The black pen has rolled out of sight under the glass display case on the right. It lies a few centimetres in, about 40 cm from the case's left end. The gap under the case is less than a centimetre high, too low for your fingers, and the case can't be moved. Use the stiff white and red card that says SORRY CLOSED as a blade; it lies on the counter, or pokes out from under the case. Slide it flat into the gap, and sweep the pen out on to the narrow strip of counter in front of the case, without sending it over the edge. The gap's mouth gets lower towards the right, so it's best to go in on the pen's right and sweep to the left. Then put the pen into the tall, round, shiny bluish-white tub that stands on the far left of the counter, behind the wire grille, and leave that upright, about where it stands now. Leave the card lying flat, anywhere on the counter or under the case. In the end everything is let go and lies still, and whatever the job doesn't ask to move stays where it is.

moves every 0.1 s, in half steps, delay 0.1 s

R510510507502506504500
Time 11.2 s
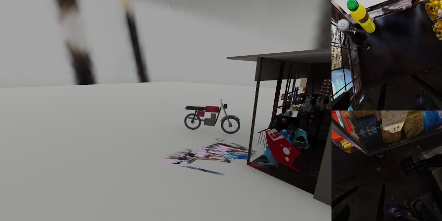C513 R999694999486589544595501530093 L999695999484589543596503529092

R518518513505510511500
R534532524511520520500
R545536527515524528500
R530522513513518524500
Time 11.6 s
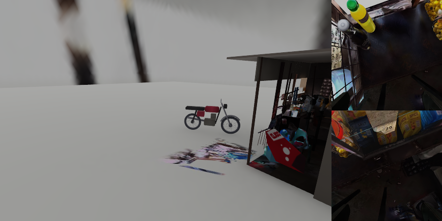C513 R999700999485587546597504523093 L999695999484589543596503529092

R525524513512518528493
R530526523517522531493
R526518516512518525500
R526524516512518528500
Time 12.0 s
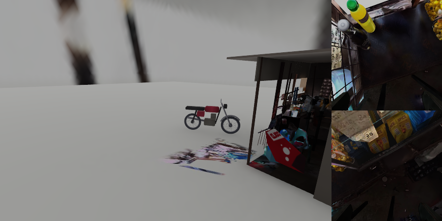C513 R999707999482582554598515510086 L999695999484589543596503529092

R530526526517522531500
R525522517512518525500
R524524514511520530495
R532526527517522531495
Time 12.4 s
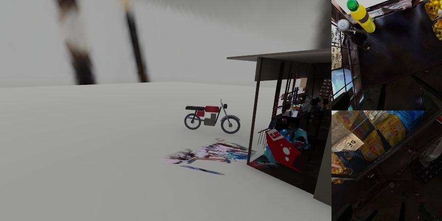C513 R999713999479577560596526500085 L999695999484589543596503529092

R527522517510520527500
R525528517509520529500
R534532529514522532500
R529532521508520527500
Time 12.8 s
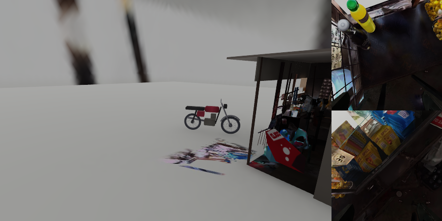C513 R999718999478568570592537492082 L999695999484589543596503529092

R529540518504520532494
R535538530511524532494
R529532521508520527500
R529544518504520532500
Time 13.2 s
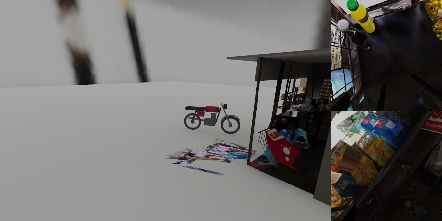C513 R999724999480561576585549483076 L999695999484589543596503529092

R539540528510524534500
R532534520508520530500
R530544516505522535495
R539542525510524534495
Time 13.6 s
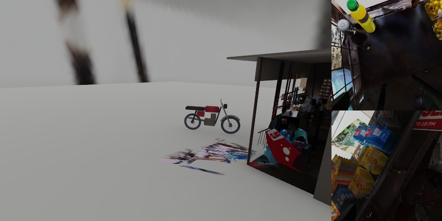C513 R999731999481556581577559477076 L999695999484589543596503529092

R533536519507520529500
R533548516503522534500
R540544526509524533500
R533536519507520529500
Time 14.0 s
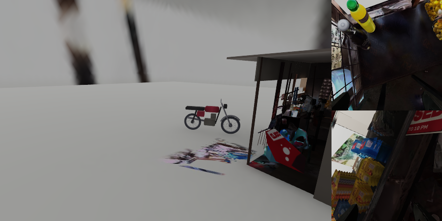C513 R999736999485548586567570473072 L999695999484589543596503529092

R534548514502522536494
R543544523509526536494
R536536518507522529500
R538552515503524534500
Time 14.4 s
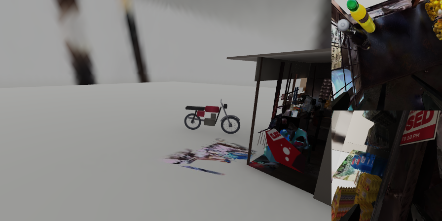C513 R999742999490539591555579472066 L999695999484589543596503529092

R547548523509528533500
R543540518505524528500
R548548519501526533495
R561538528511532530495
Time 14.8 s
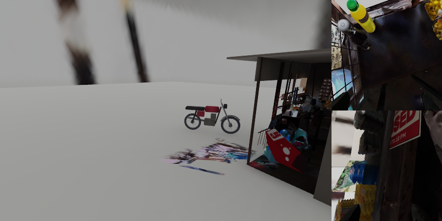C513 R999751999494535593537588469065 L999695999484589543596503529092

R555528526508526523500
R561534528508530527500
R568522535514530525500
R563518532512528521500
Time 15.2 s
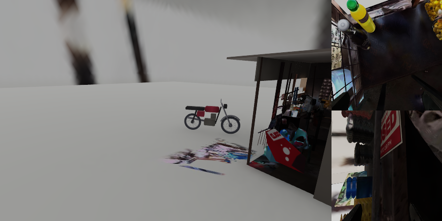C513 R999758999499533595523592468062 L999695999484589543596503529092

R556524525508526523494
R553514525509524519494
R555510526511524515500
R548510522511522512500
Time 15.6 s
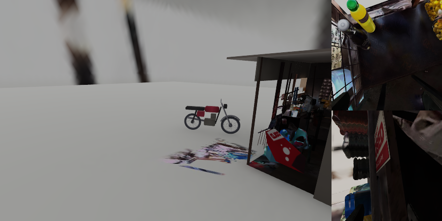C513 R999764999507528596507595471056 L999695999484589543596503529092

R543508518508520510500
R534500514505514506500
R531496515508512503500
R531496515508512503500
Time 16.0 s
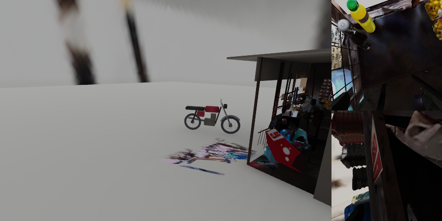C513 R999767999512527595499596472056 L999695999484589543596503529092

R531502515507512505500
R531502515507512505500
R531500515508512503500
R527496514507510500500
